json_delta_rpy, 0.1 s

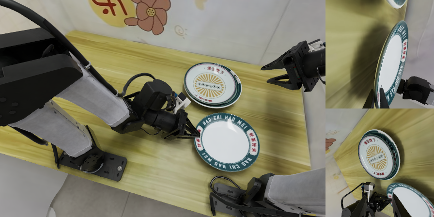R 308 -203 184, 29 56 -78, -38 -68 -62, 36. L 149 -52 40, 4 -89 -46, 5 -46 89, 7. Camera -79 -13 551, 49 14 -86, 26 -97 0

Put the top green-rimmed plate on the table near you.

{"right": {"grip": 0.38}, "left": {"position": {"x": 0.6, "y": -0.4, "z": -2.8}, "rotation": {"roll": -0.4, "pitch": -0.2, "yaw": 0.0}, "grip": 0.00}}
